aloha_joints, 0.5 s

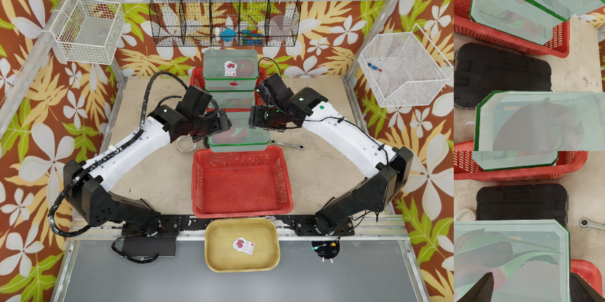R joints 41 86 86 -60 6 41, 290 -78 236, 44 25 -86, 3 -96 -26, 68. L joints -39 78 71 -44 4 -49, 280 66 221, 44 -45 -78, 3 -86 51, 91. Camera -185 27 887, 49 1 -87, 0 -100 -1
[-0.677, 1.355, 1.234, -0.765, 0.069, -0.860, 0.98, 0.710, 1.497, 1.504, -1.047, 0.099, 0.723, 0.73]

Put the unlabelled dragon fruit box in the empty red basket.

[-0.927, 1.199, 1.162, -0.718, 0.072, -1.061, 0.97, 0.878, 1.296, 1.392, -1.106, 0.014, 0.863, 0.73]
